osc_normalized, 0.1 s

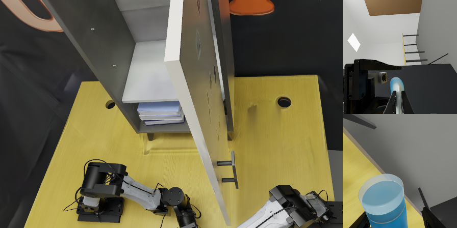R -219 -82 157, 1 0 -100, -78 62 -1, 70. L -178 -32 150, -93 -37 0, 2 -5 -100, 9. Camera -266 -185 1102, 52 24 -82, 8 -97 -23

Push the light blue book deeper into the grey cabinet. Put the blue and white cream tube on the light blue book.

[0.001, 0.001, -0.002, 0.000, 0.000, 0.000, -0.47, -0.001, 0.000, 0.003, 0.000, 0.000, 0.000, 1.00]
